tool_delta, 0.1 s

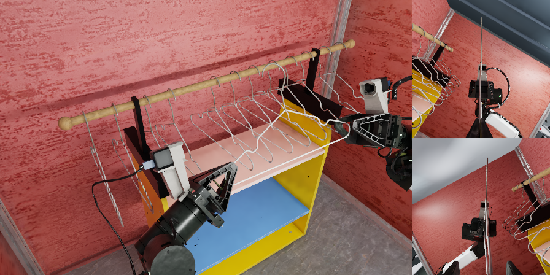R 274 342 519, -89 -38 -26, -42 46 78, 42. L 29 342 393, 70 -36 62, 40 -52 -76, 2. Camera 952, -2 57 82, 100 3 0

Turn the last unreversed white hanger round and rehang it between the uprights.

R500500500500500500502 L500504500500500501498
